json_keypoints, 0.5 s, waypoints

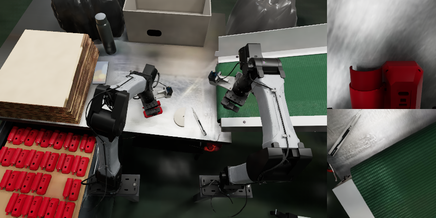R 295 -231 244, 24 0 -97, 84 -50 21, 94. L 366 85 33, 8 -17 -98, -95 -32 -2, 92. Camera -106 30 889, 47 0 -88, 1 -100 1
{"right": {"points": [265.9, -231.1, 360.5, 247.2, -202.8, 232.1, 343.0, -259.7, 256.2]}, "left": {"points": [356.8, 105.1, 150.9, 313.2, 67.0, 32.0, 418.7, 103.2, 34.0]}}

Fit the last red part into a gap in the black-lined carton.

{"right": {"points": [266.1, -231.2, 360.6, 246.9, -202.7, 232.1, 343.3, -259.8, 256.2]}, "left": {"points": [354.5, 105.3, 131.6, 306.9, 68.2, 13.7, 412.7, 105.6, 12.5]}}
